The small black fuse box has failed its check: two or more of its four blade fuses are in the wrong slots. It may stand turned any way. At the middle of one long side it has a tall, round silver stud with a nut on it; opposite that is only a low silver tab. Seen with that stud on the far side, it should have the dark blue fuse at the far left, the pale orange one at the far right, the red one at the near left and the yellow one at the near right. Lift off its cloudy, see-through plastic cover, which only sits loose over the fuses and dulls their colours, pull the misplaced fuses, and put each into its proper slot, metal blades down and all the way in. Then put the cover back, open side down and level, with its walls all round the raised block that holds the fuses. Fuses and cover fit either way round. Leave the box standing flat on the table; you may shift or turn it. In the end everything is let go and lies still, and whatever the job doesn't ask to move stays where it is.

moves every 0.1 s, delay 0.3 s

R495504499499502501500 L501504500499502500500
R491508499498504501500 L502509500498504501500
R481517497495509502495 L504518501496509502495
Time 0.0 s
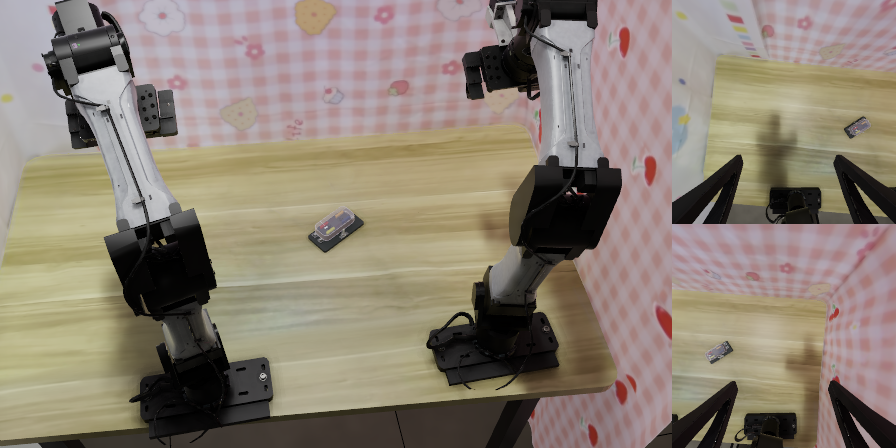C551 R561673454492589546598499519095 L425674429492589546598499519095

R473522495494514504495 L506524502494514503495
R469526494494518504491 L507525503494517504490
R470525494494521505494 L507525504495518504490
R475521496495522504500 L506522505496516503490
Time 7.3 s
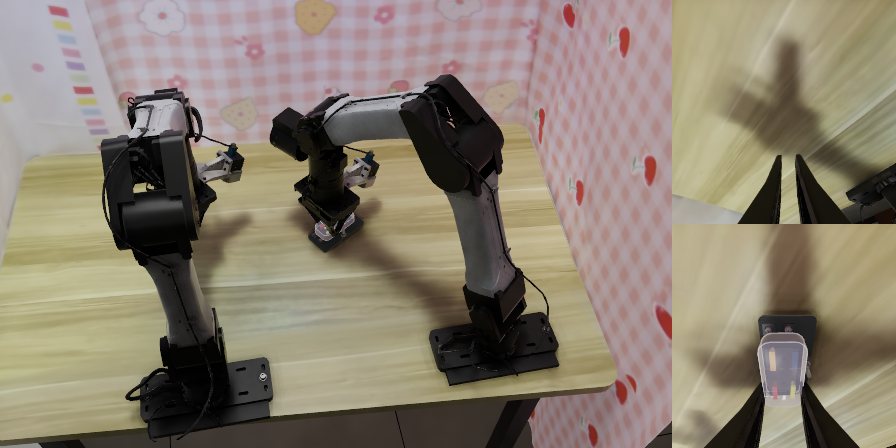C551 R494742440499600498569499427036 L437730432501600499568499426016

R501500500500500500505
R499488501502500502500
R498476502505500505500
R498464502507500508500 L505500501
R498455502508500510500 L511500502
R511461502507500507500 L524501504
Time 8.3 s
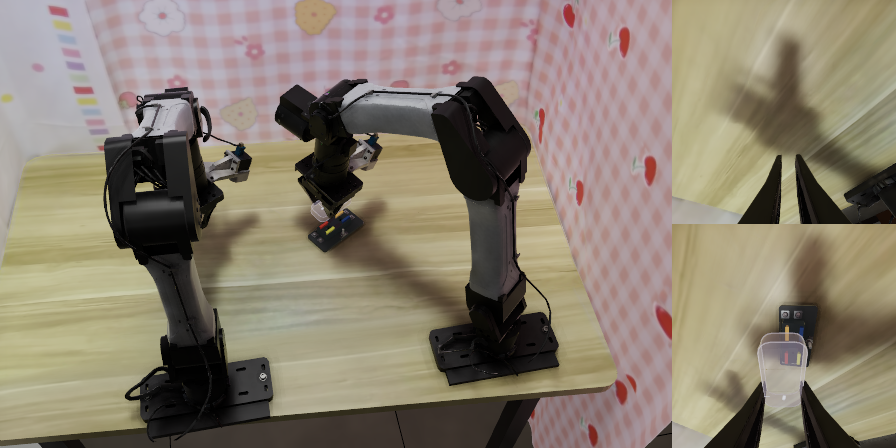C551 R494727441487599508569514429036 L443730432501600499565499424016

R544506507498498497500 L537498513502494501500
R543507507497497497500 L537495515503494501500
R543508507497497497500 L538494516504495501500
R530506504498497498500 L526495513503495501500
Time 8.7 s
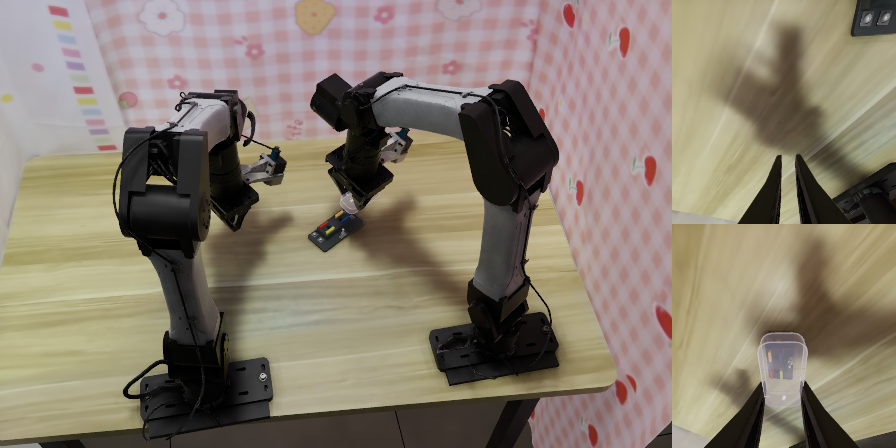C551 R509728444491599507567512427036 L457732433500600496565497424016

R530505503497497498500 L526495512503495501500
R533504504497497498500 L529495513503495501500
R542506506496498498500 L536495514503496501500
R533505503497499498500 L528495511502497501500
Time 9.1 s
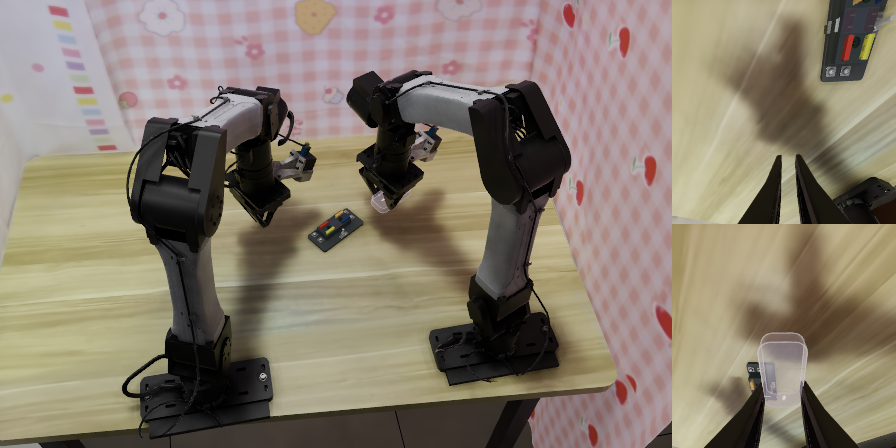C551 R521731447494600504568507427037 L467732435500600497566497425016

R531503502498497499500 L526496509502496502500
R533501503498496499500 L528496509502496502500
R541501505498497499500 L534496511502496502500
R546502507 L535499508502497502500
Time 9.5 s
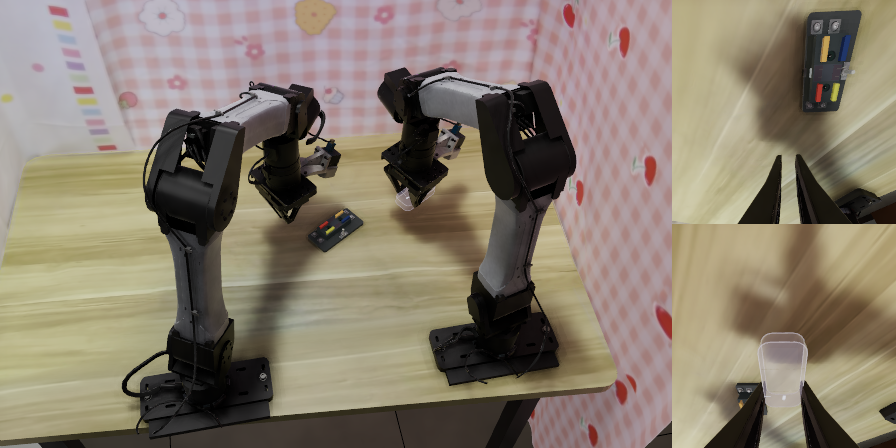C551 R532733450496600501568503426037 L478732438500600497566498425016

R543504506499497498500 L530502506501496502500
R539505504499496498500 L523503504501496502500
R530511504499496498500 L516504503501496501500
R522517503499497498500 L510503502502497501500
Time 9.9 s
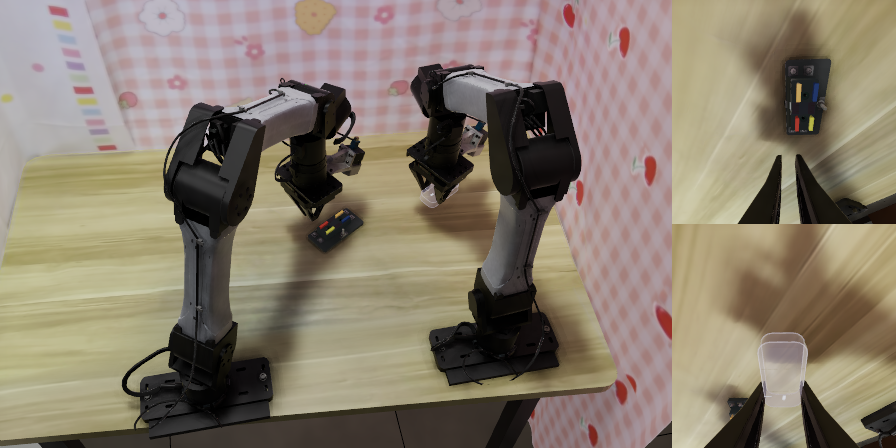C551 R546733453497600499567501426036 L489734439499600498566499425016

R516520502499497499500 L507502503503497501500
R511517502 L505502504503498501500
R509515503 L503502504
R506514504 L501502503
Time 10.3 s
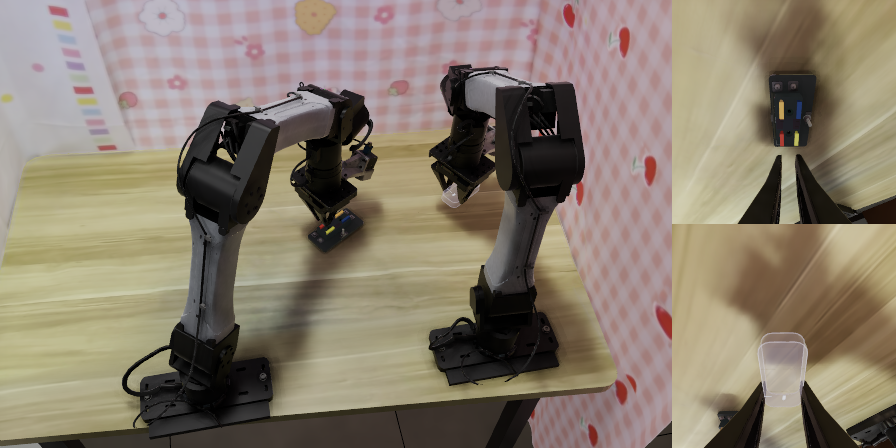C551 R553736453498600498569500427036 L493735439499600497568498427016

R505515502 L500501503
R505515501 L500501503
R505513502 L500501503
R505513502 L500501502
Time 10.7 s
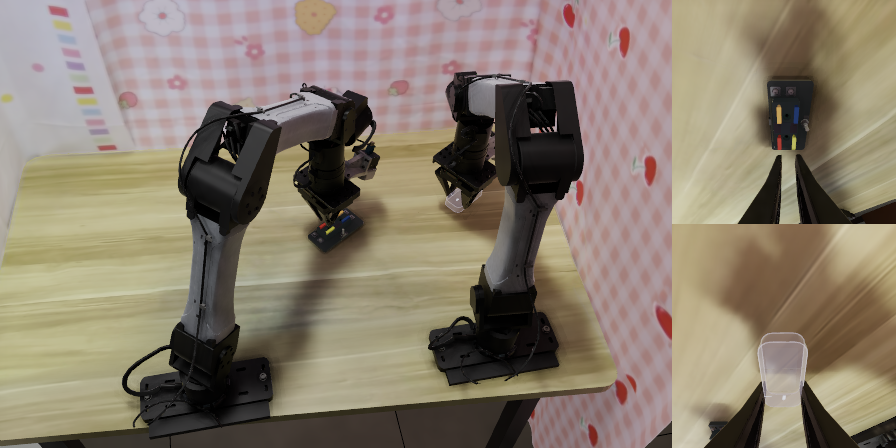C551 R555739454498600498570500428036 L494736439499600497569499427016

R504513501 L500500502
R504512500
R504509500
R504506501
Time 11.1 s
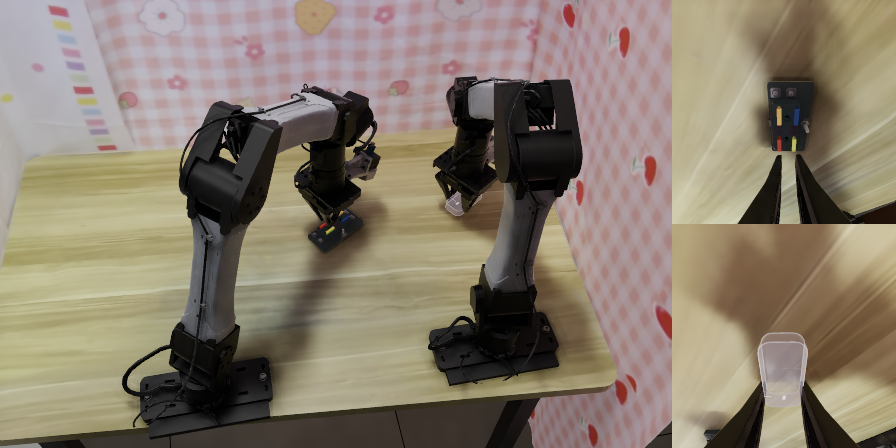C551 R555742454498600499570501428036 L495736439499600498569500427016

R504506500
R504505500
R503505499
R502503499
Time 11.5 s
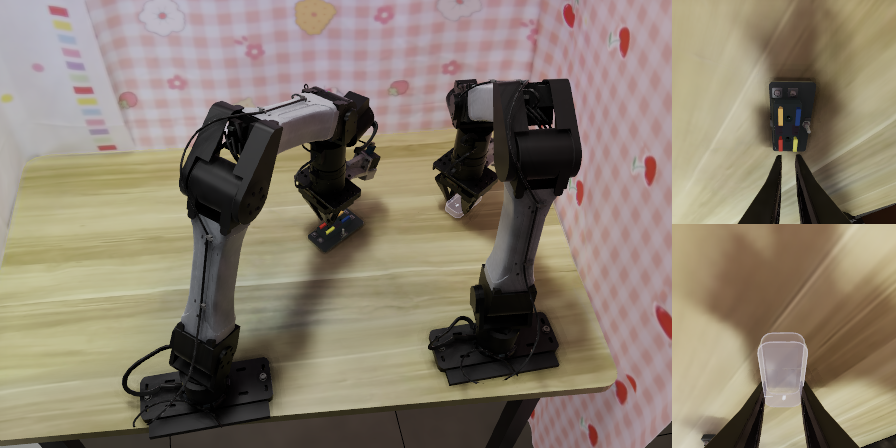C551 R555743455498600499570501428036 L494736439498600498569500428016

hold
hold
hold
hold
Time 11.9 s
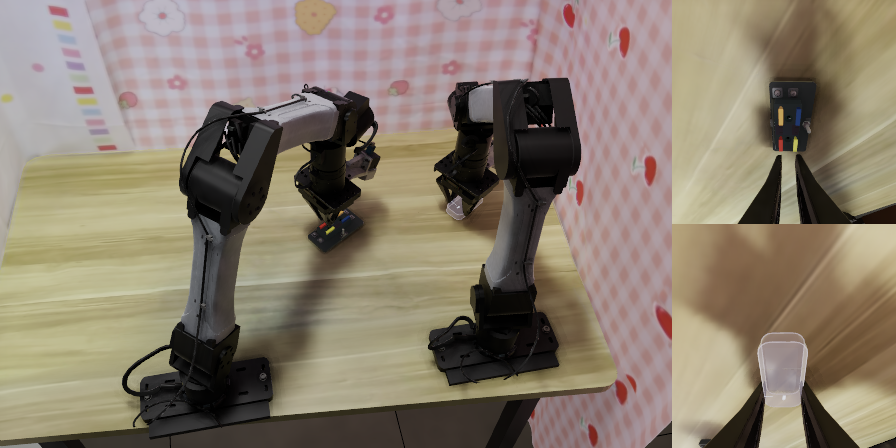C551 R556744454498600498569500428036 L494736439498600498569500428016

hold
L501501500
L503503499499501500500
L504505499
L505507498
L505506499499501500500
L505505499
L503504499
L502501500
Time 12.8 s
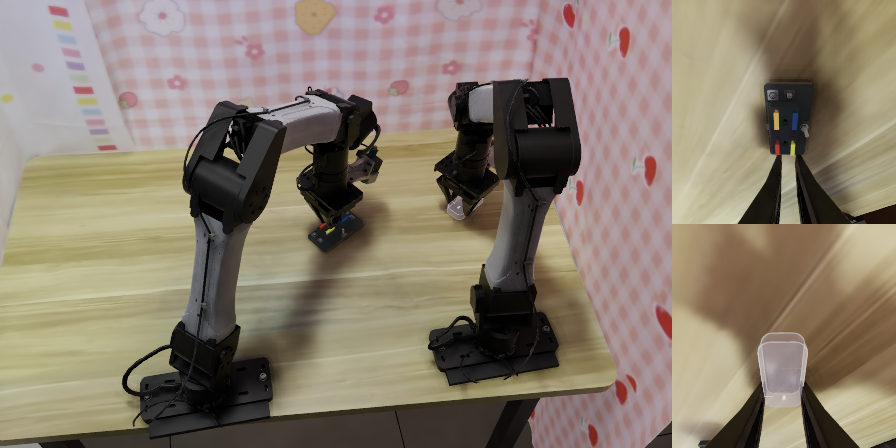C551 R556744454498600499569500428036 L496738439497600497568500427016

hold
hold
hold
hold
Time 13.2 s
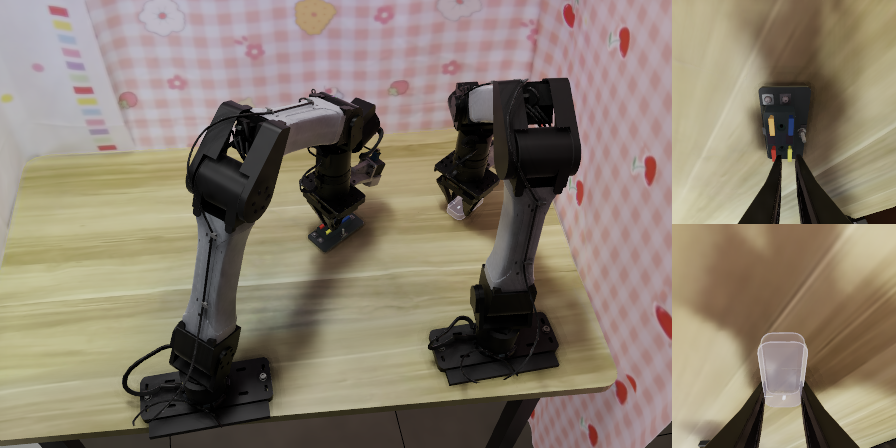C551 R556744454498600499569500428036 L496739439497600497568500426016

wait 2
R500499500500500500517 L500502499499499501500
R500499500500500500517 L499505498498499501500
R500495500501500500511 L499507498497499501500
R500490500503500500500 L499507498497500502500
R500486500504500500500 L499505498
R500482500506500500500 L499503499
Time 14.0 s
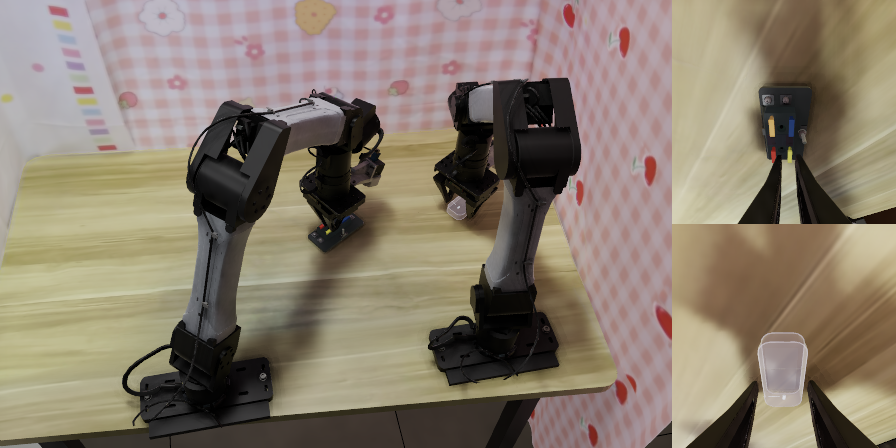C551 R556744454498600498569500428052 L496740438496600496568500427016

R500480501506500500500 L499501498
R500482501506500500500 L499502498
R500486501504500500500 L499502498
R499487501504500500500 L499502498
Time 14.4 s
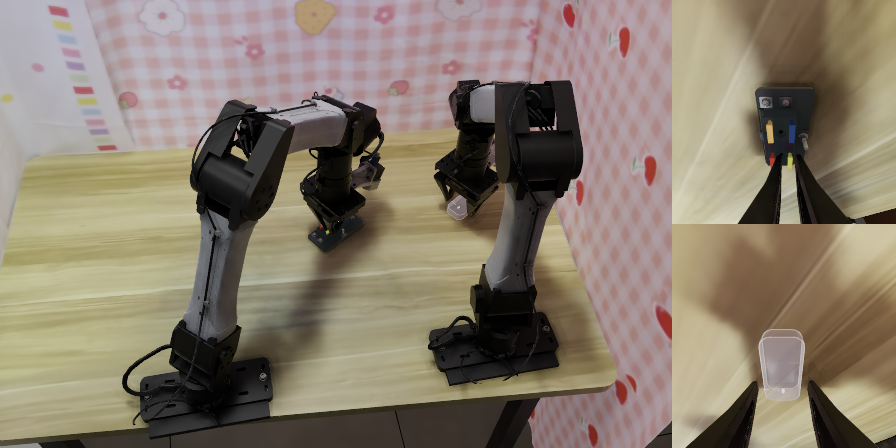C551 R556741454498600501569502428052 L496741438495600495568499427016

R499486500504500501500 L499502498
R499484501505500501500 L499502498
R499486502505500501500 L499502498
R499489501504500500500 L499502498
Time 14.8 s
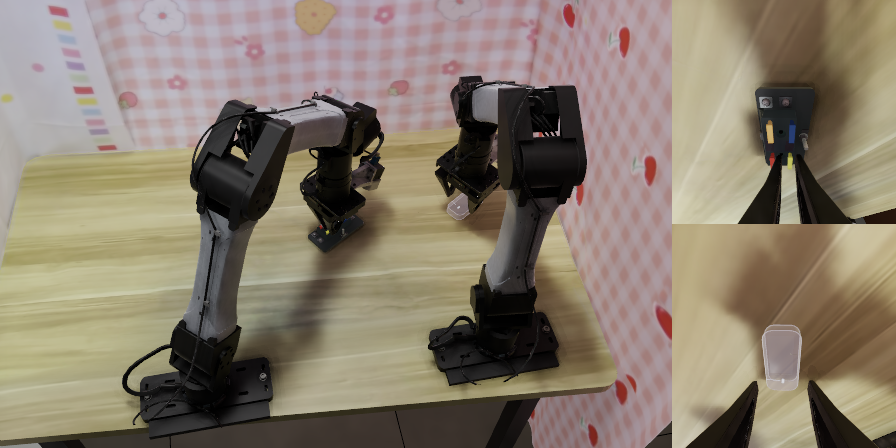C551 R556739454498600503569503428052 L496741438495600495568499427016

R499492501503500500500 L499502498
R499493501 L499501498
R499493501 L499501498
R499493501 L499501498
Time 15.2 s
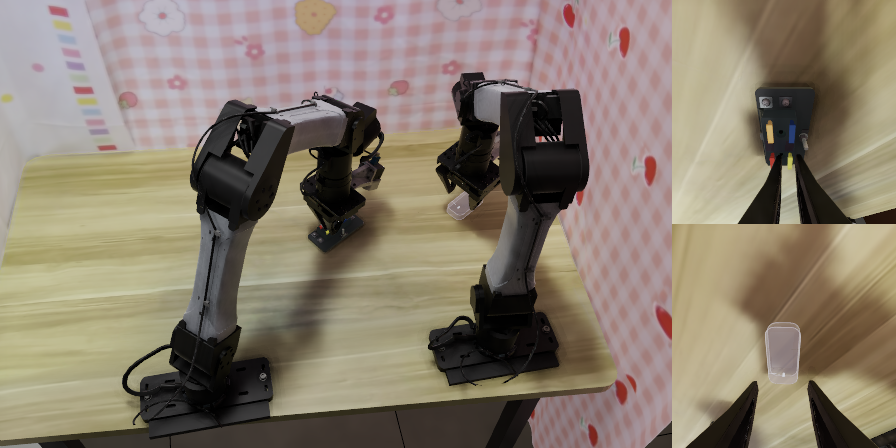C551 R556738454498600505569505428052 L496741438495600495568499427016

R499494501 L499501498
R499497501 L499501498
L499501498
L499501498
L499501498
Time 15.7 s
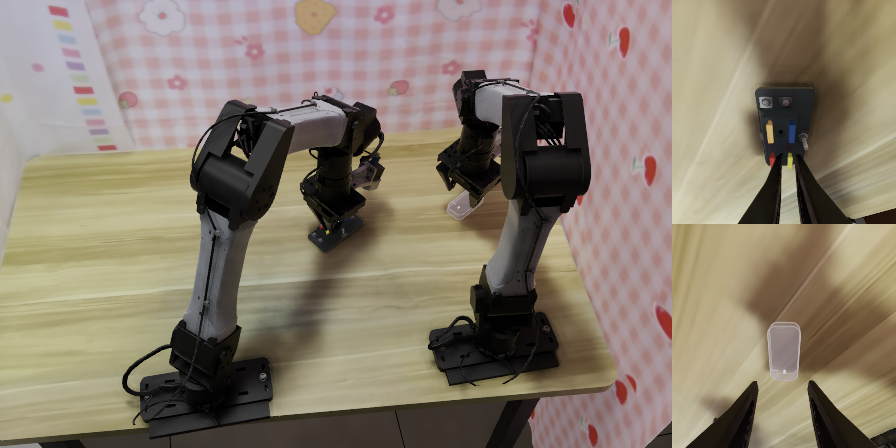C551 R556736454498600508569507428052 L496741438495600495568499427016

L499501499
L499501499
L499501499
L499501499
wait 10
L499499499499500500495
L499498499500500500495
L500496498500500499493
L500496498500499499494
L501494499500499499495
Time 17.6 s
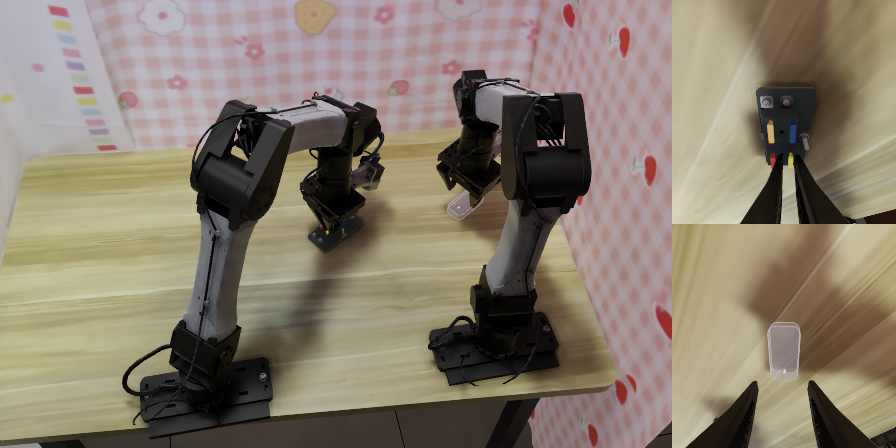C551 R556736454498600508569507428052 L496741438495600495568500427012

L501493500
L501487501503500498500
L503480502505500496500
L503472504507500495500
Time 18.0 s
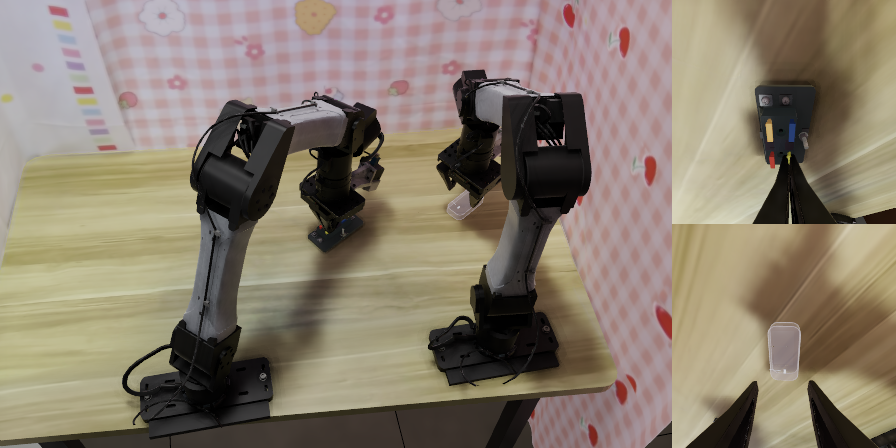C551 R556736454498600508569507428052 L496741438495600494568500427004

L504464505509500493505
L504458506511500492500
L504456506512500492500
R493500499 L498458504510499493500
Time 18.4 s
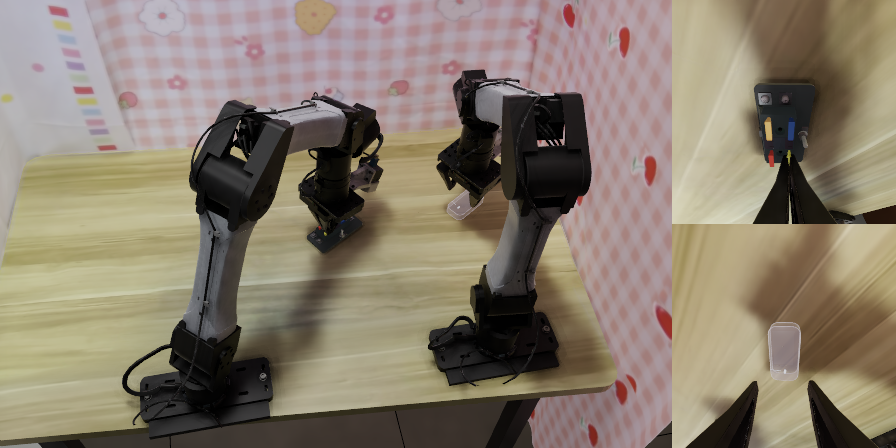C551 R556736454498600508569507428052 L495740437495600494568500427004

R486499499 L491459503508499494500
R474499498499500501495 L478464501505500496500
R465498498498500501495 L466468501503500498500
R465497498498501500493 L463473501
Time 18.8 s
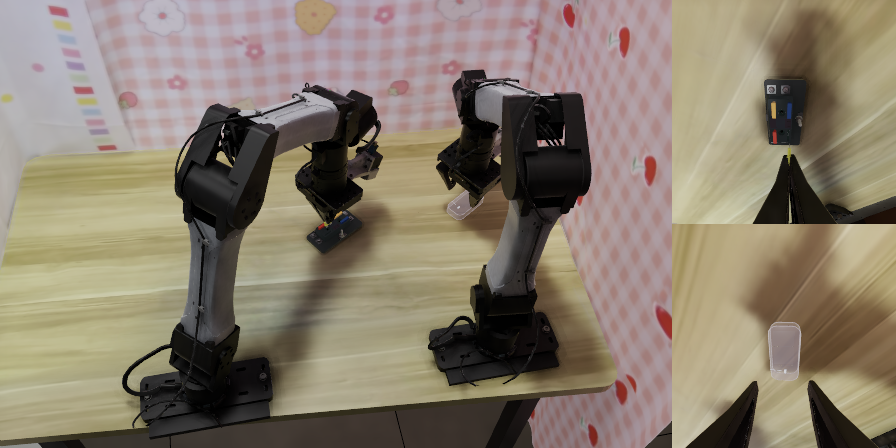C551 R555736454498600508569507428052 L495731437498600500568501427004

R462494499499503500490 L462479500504502498500
R461492501499504500490 L463484500506503498500
R458492500499504500493 L461486501507503497500
R470493501499504500500 L473486505508503497500
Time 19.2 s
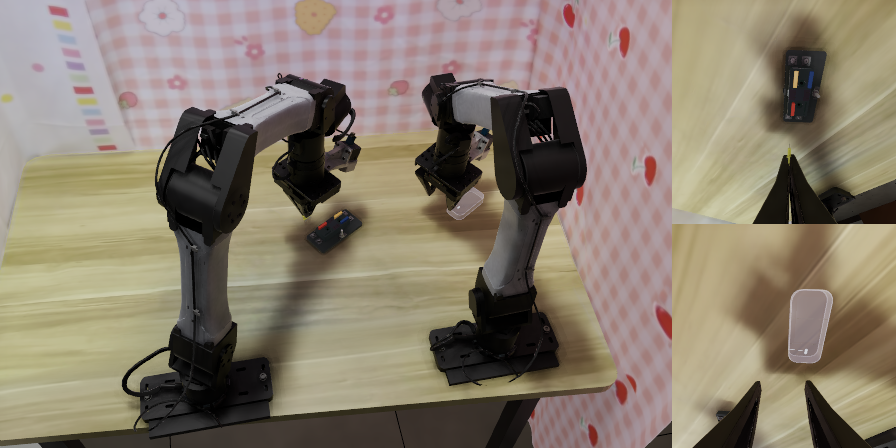C551 R543737452498600505571505430042 L483728436497600497570500429004

R470493499499504500490 L473490508509503497500
R468493499499504500491 L471494510509504497500
R460493498498503500495 L465498509509504497500
R467494498 L471494512509503497500
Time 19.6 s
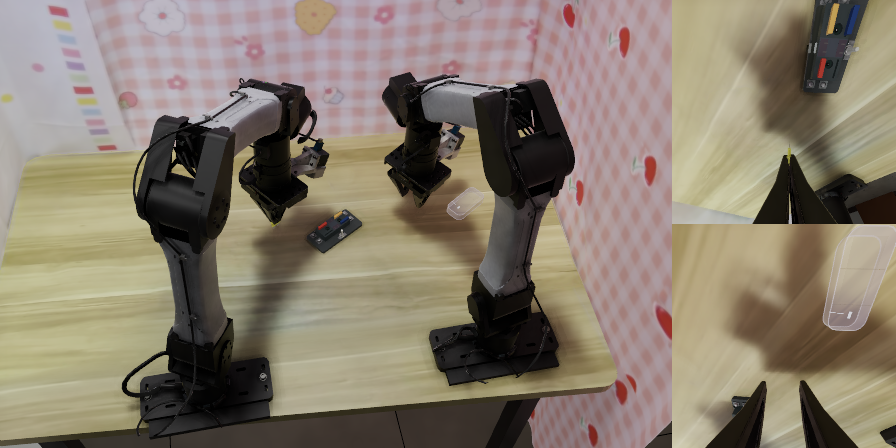C551 R532736452497600504570505429031 L471728433497600494570498429004

R468494498498503500495 L472494512510504497500
R467494497498503500495 L470496512510504497500
R460493497498502500493 L466498510509504498500
R466494496498502500495 L471496511509503498500
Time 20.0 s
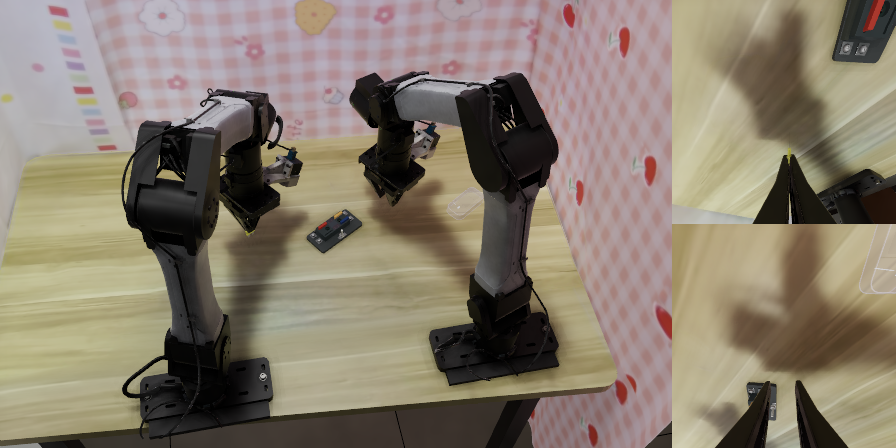C551 R520735452498600503570504429025 L460732431497600492570496429004

R473496495498503500492 L476494513510504498500
R479498494497503499494 L479493513510504498500
R479499494497502499500 L479493513510503498500
R480499495 L481492513509503498500
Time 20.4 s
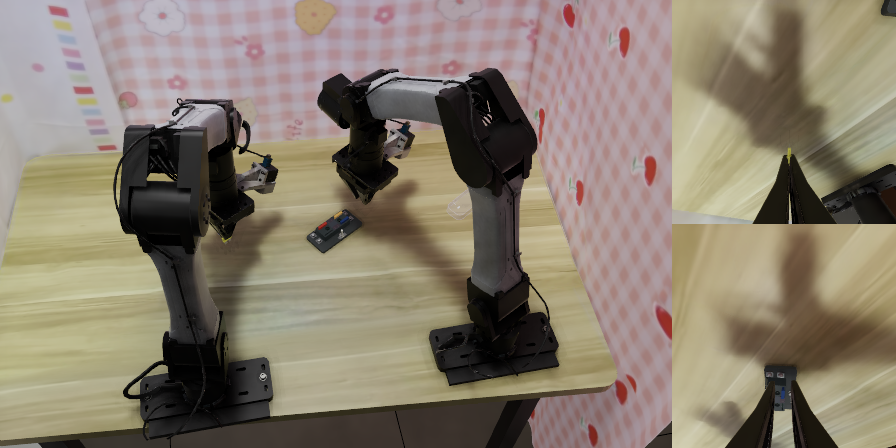C551 R509735451497600503570504429016 L449736429498600491570494429004

R484499495 L485492513509503499500
R488498496 L490491512509503499500
R491499496 L491492512509502499500
R492501496 L491491511508502499500
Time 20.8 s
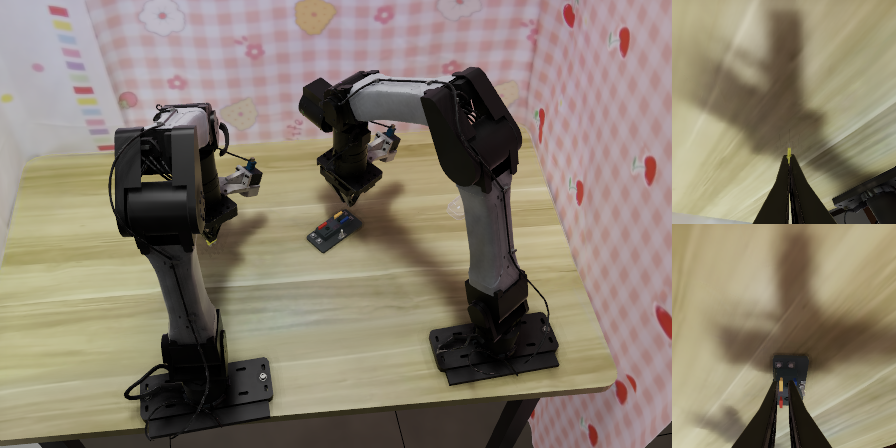C551 R503736450498600502569502428013 L443737429499600491570494428004

R493503495 L490491512509501499500
R493504495 L491491512509501499500
R493504495 L492491512509501499500
R495504496 L495490512508501499500
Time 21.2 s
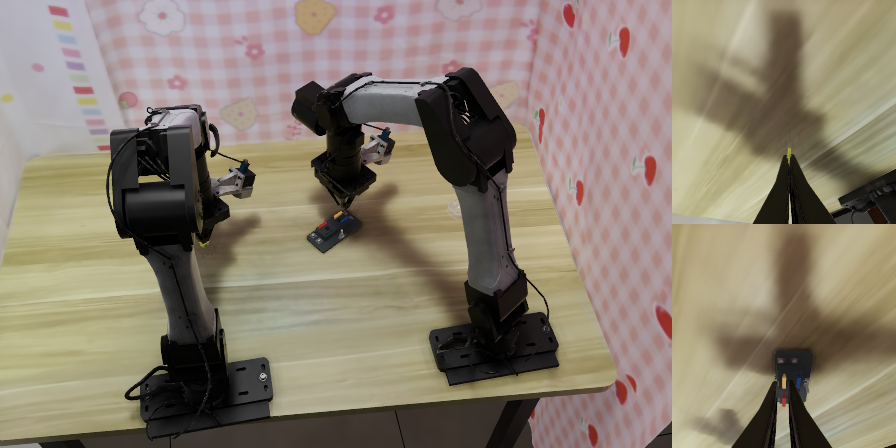C551 R501737449499600501569502427013 L440737429500600492569494428004

R497503496 L497490513508501499500
R499503496 L499489513508501499500
R499503496 L499489513508501499500
R499503496 L499489513508500499500
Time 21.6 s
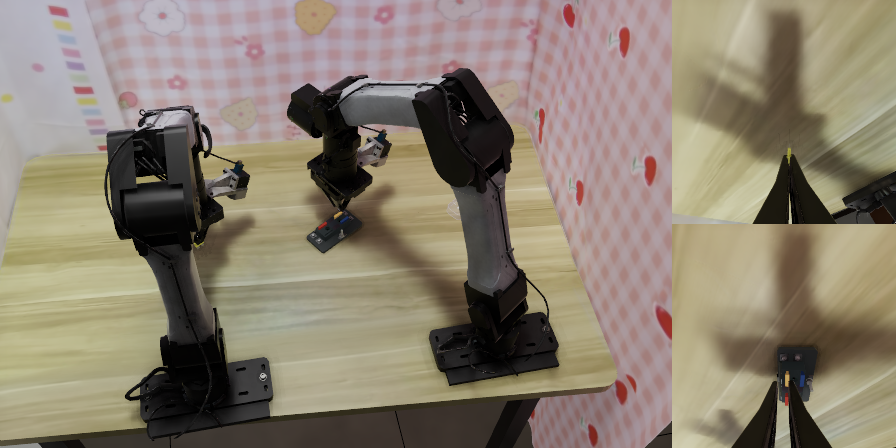C551 R499737449498600502568503427013 L438738429500600492568494427004

R499503496 L499489513508500499500
R500502496 L498490512508500500500
R500501497 L499490511507500500500
R500500497 L499491509506500500500
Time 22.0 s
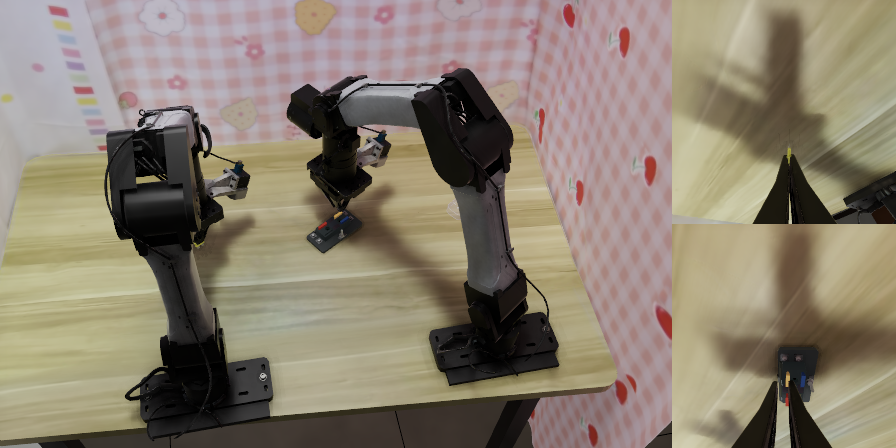C551 R499738449498600502568502427013 L438738429501600493568494427004

R500500498 L499495506503500500500
L499498503
hold
hold
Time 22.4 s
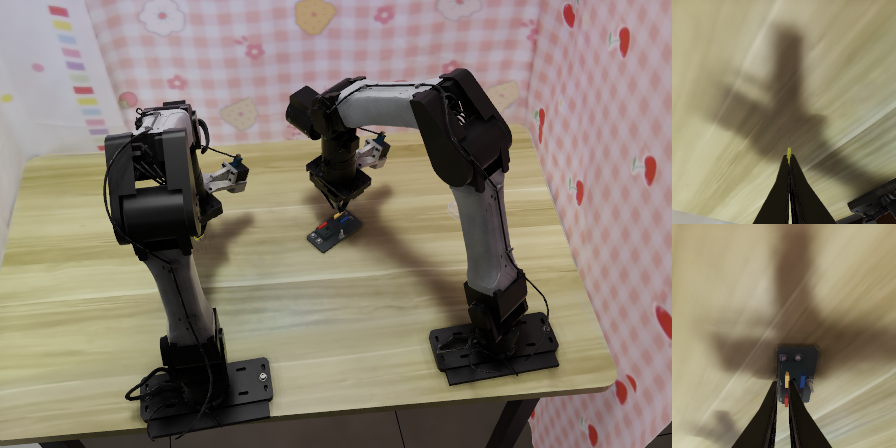C551 R499738448498600501569502427013 L438735431501600499568498427004

hold
hold
hold
hold
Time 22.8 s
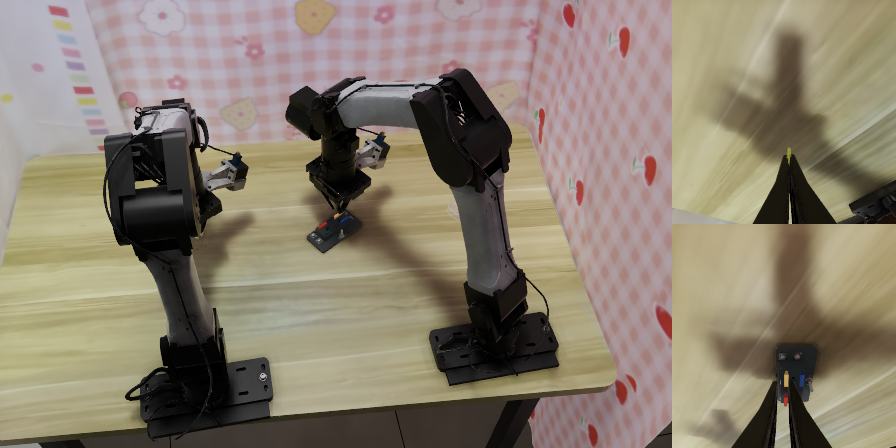C551 R499738448498600501569502427013 L438735432501600499568499427004

R501503500
R501505499499501499500
R501506499
R501507500499501499500
R501506500499500499500
R500506500
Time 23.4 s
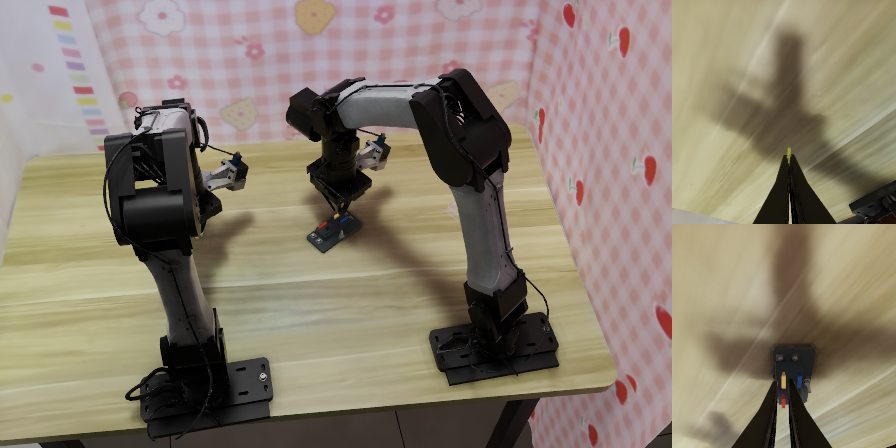C551 R500739447499600499568500427013 L438735432501600499568499427004

R500506500499500499500
R500504500
R500502501
R500502501
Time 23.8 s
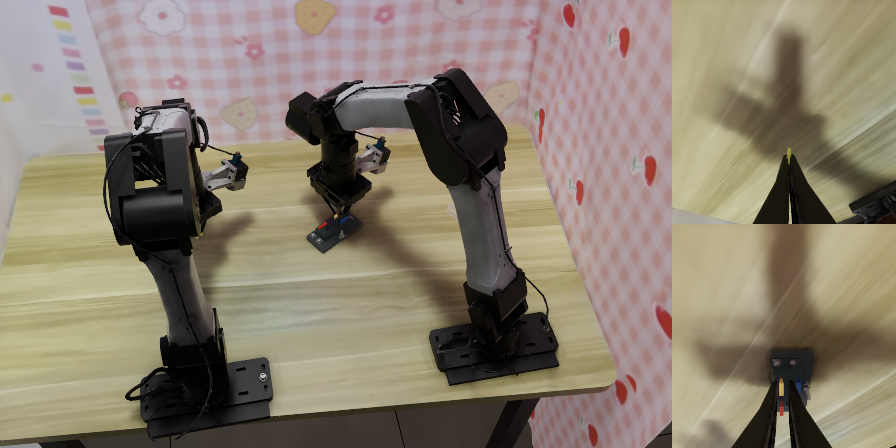C551 R500741447501600498568498427013 L438735432501600499568499427004

R499502501
R499502501
R500502501
R500502501
R499502501
R500502501
R499502501
R499500501500500500495
R500498501500500501495
R500497500500500501495
R502496498500500500495
R502495498
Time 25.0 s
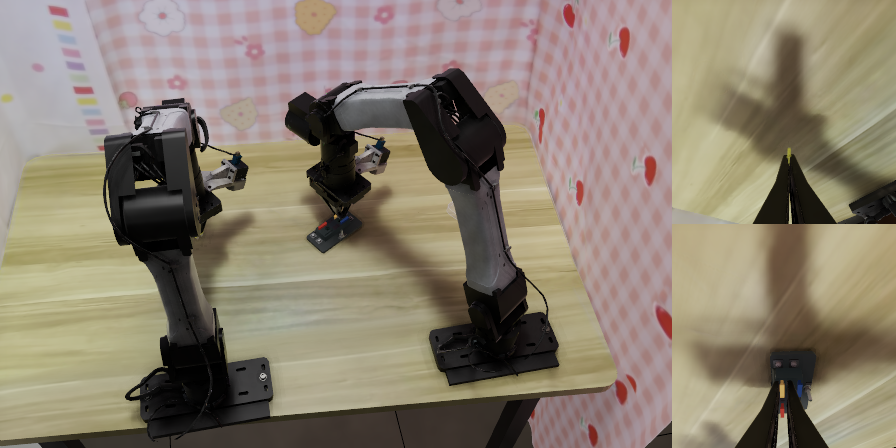C551 R500741447500600498568499427007 L438735432501600499568499427004

R502494498
R501487499502500502500
R500481501504500504500
R500476500504500505505
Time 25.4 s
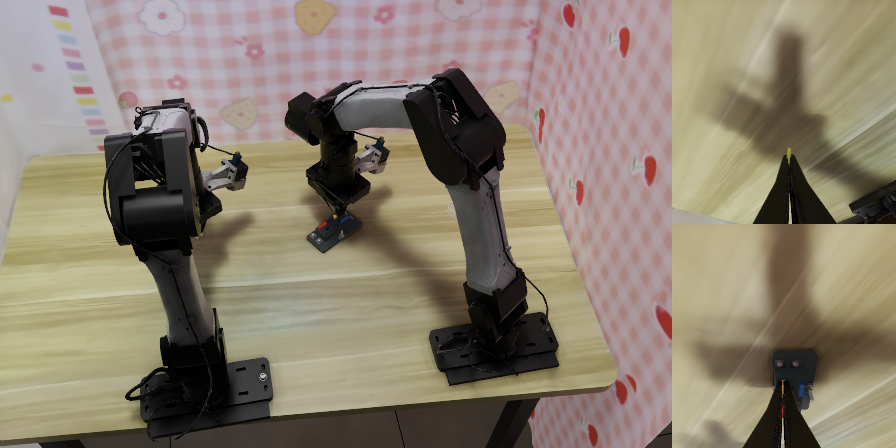C551 R500741447500600498568499427003 L438735432501600499568499427004

R500471500505500505500
R501473500505500505500
R503479498503500503500
R501479495
R499476491500500500500
R495476486497500498500
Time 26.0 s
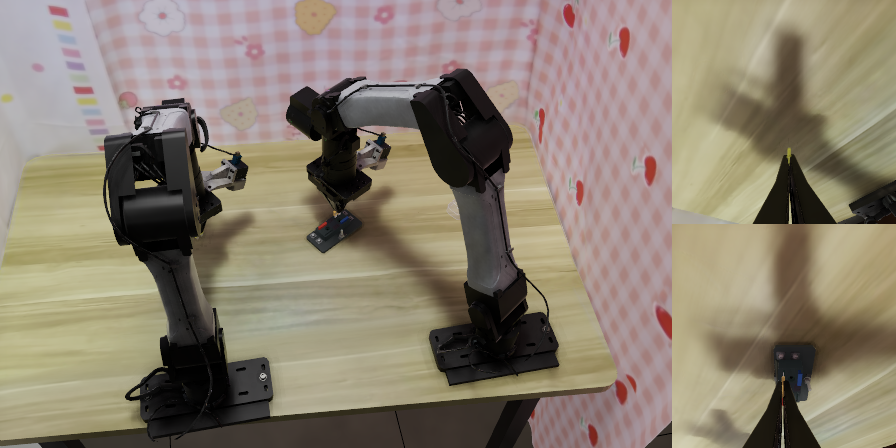C551 R499737447498600501568502427003 L438735432501600499568499427004

R490476484496500497500
R492481487497501497500
R496493487495501496500
R500498487495501495500
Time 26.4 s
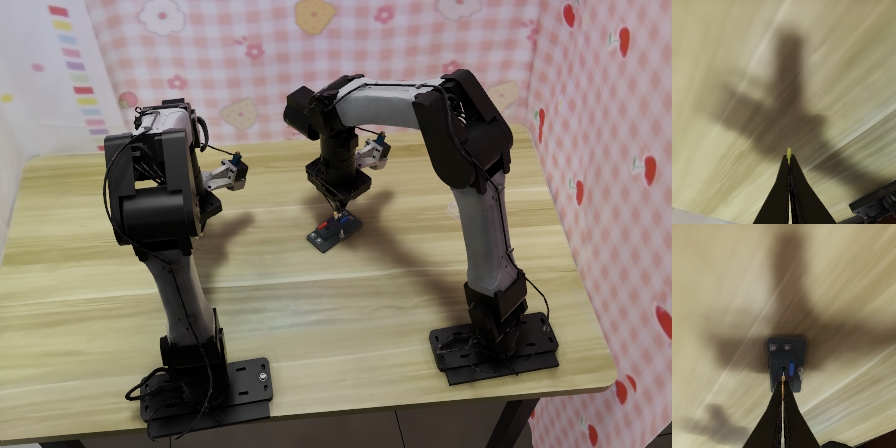C551 R498733444500600498569498428003 L438735432501600499568499427004

R498498490496501496500
R496495492498501498500
R496495495
R497497497
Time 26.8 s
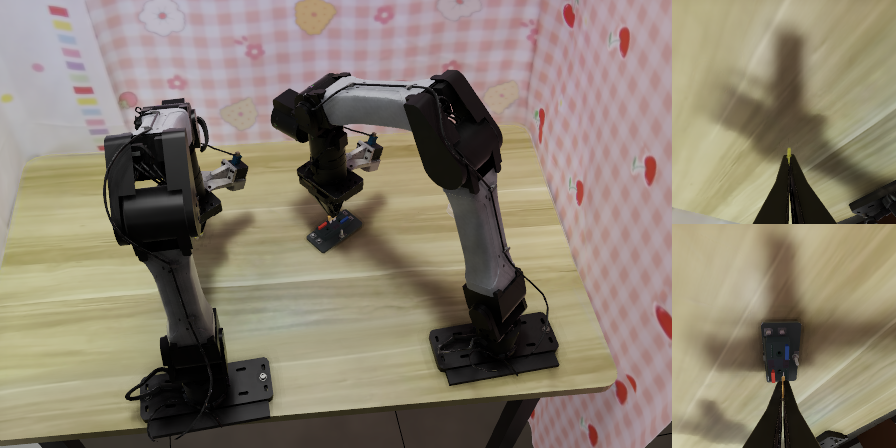C551 R497735440506600492569490428003 L438735432501600499568499427004

R497500498
R498500498
R498500498
R499498499
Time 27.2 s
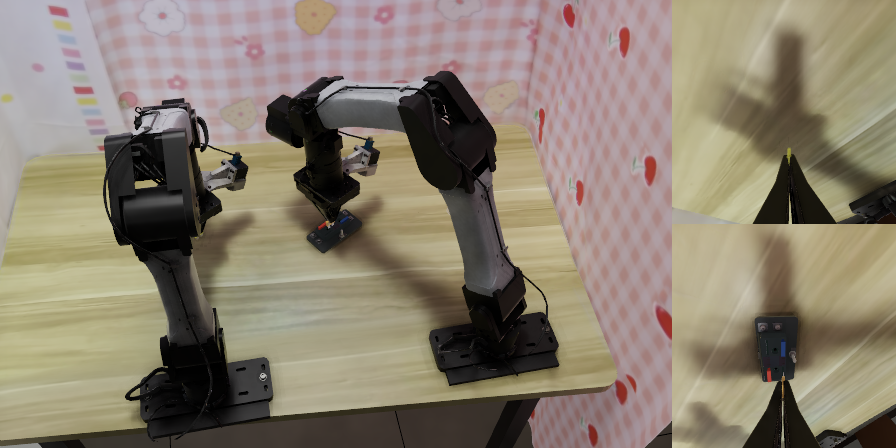C551 R496735439507599491568489428003 L438735432501600499568499427004

R499497499
R499497499
R499497499
R499497499
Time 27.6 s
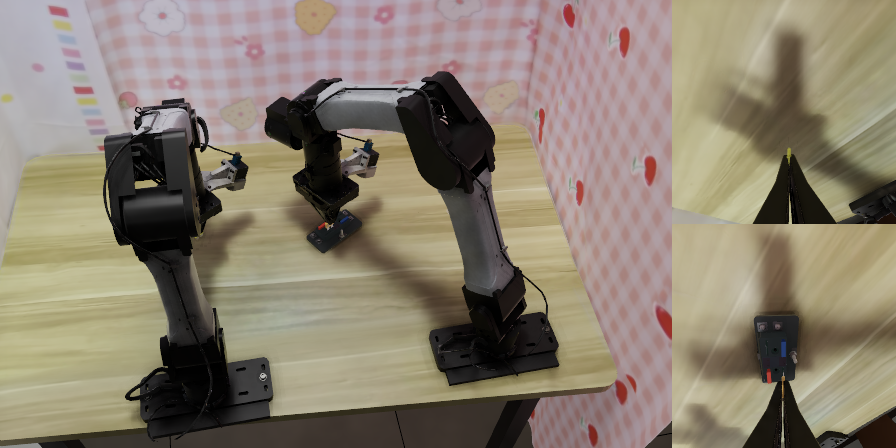C551 R496736439507599491568489427003 L438735432501600499568499427004

R500497500
R500496500
R500496500
R500496500
R500496501
R499496501
R499496501
R499496501
R500497501
hold
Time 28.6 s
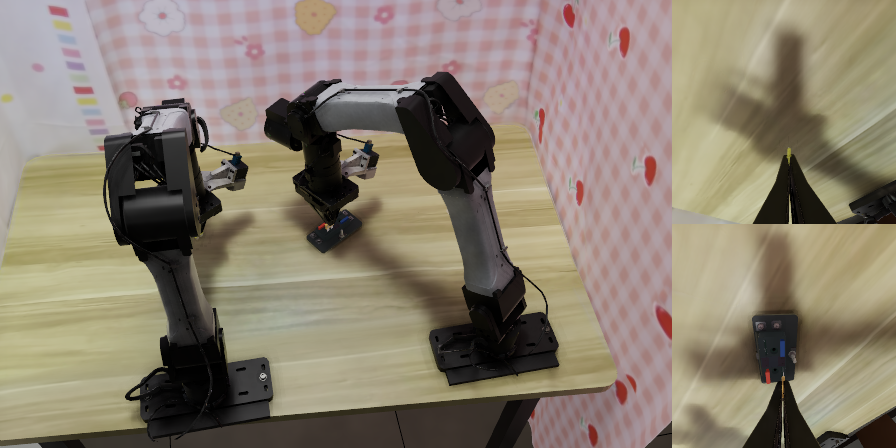C551 R496736438507599491568489427003 L438735432501600499568499427004

hold
hold
hold
R499502500499500499500
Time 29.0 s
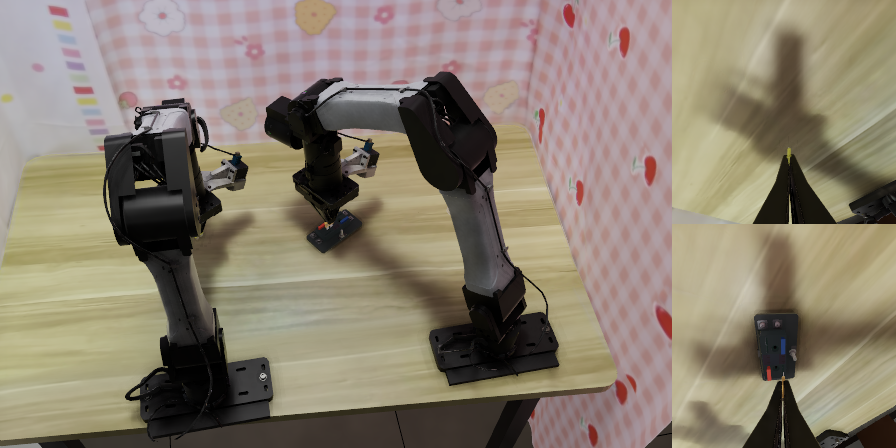C551 R495735439506599492568490427003 L438735432501600499568499427004

R498504499
R498506499498500498500
R497507499498500498500
R497507499
R498508499498500498500
R498508499498500497500
R499508499498500497500
R499508499498500497500
R499508499498500497500
R500507499
R500504499
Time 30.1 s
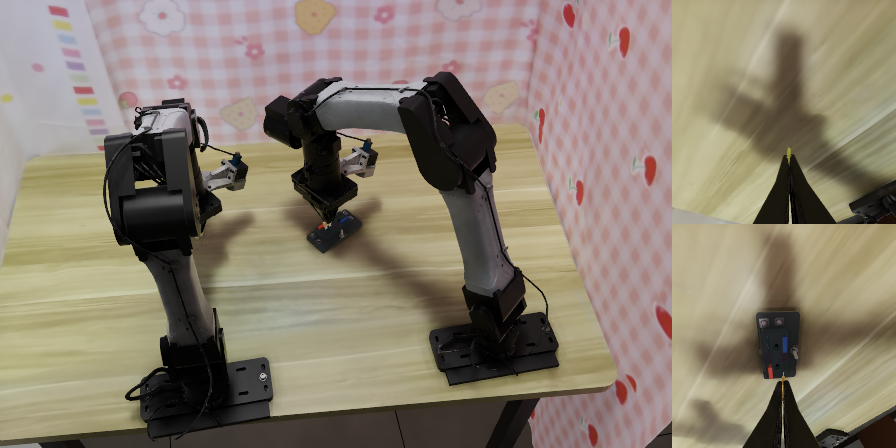C551 R495735439506599491568490427003 L438735432501600499568499427004

hold
hold
hold
hold
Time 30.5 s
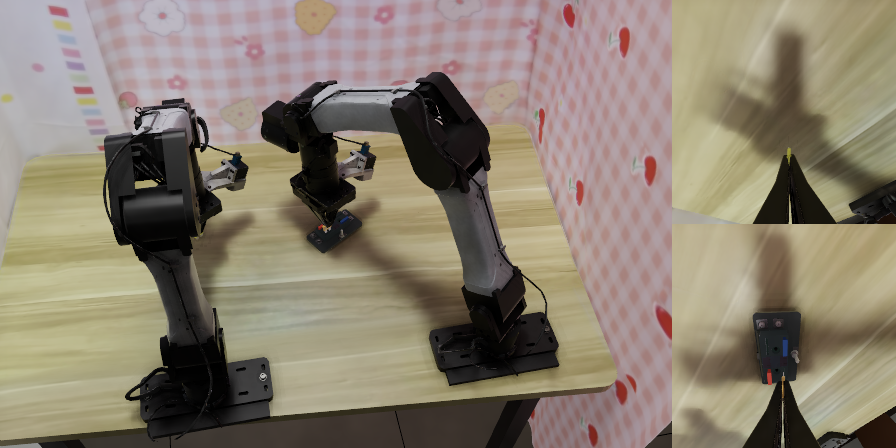C551 R495737438508599490568487427003 L438735432501600499568499427004

hold
R501504500499500499500
R502507499
R502508499498500498500
R502507499
R503506498
R503505499499500499500
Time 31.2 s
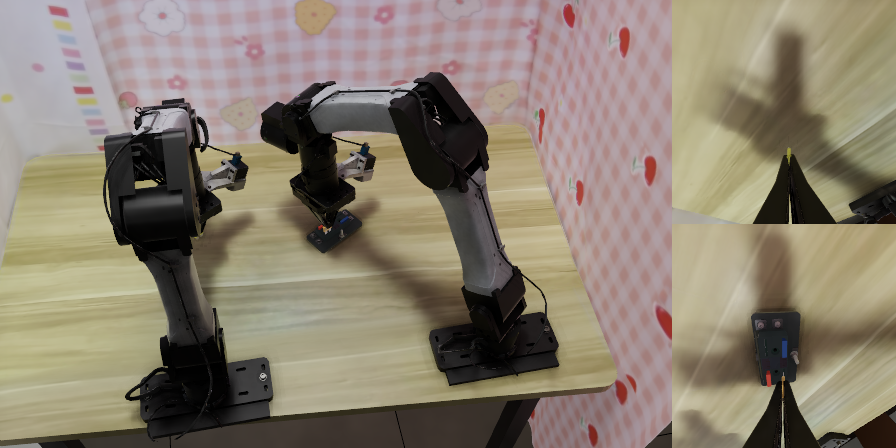C551 R495738438509599489567486428003 L438735432501600499568499427004

R503506498499500498500
R503507498
R503508498
R503506498
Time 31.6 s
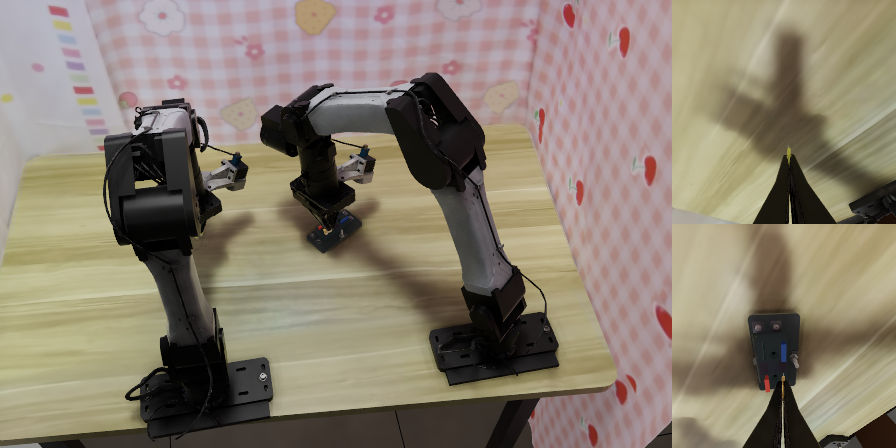C551 R495739438510599488567484428003 L438735432501600499568499427004

R503505499
R503504499
R503504499
R503504499
